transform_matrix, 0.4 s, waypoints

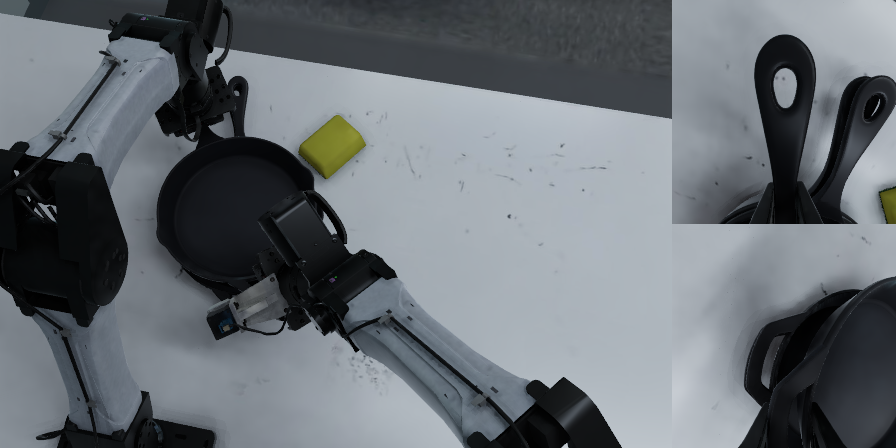R 232 100 81, 12 53 -84, 72 54 44, 29. L 452 256 89, 20 15 -97, 58 -82 -1, 16. Camera 58 -25 811, 35 7 -93, 19 -98 0
right matrix: -0.683 0.721 0.118 0.232 0.658 0.537 0.527 0.100 0.317 0.438 -0.841 0.081; gripper: 0.029
left matrix: 0.791 0.578 0.203 0.452 0.557 -0.816 0.154 0.256 0.254 -0.009 -0.967 0.089; gripper: 0.016

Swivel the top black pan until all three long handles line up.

right matrix: -0.455 0.833 0.315 0.228 0.811 0.242 0.533 0.141 0.368 0.498 -0.785 0.109; gripper: 0.000
left matrix: 0.899 0.297 0.321 0.490 0.283 -0.955 0.089 0.208 0.333 0.010 -0.943 0.111; gripper: 0.000
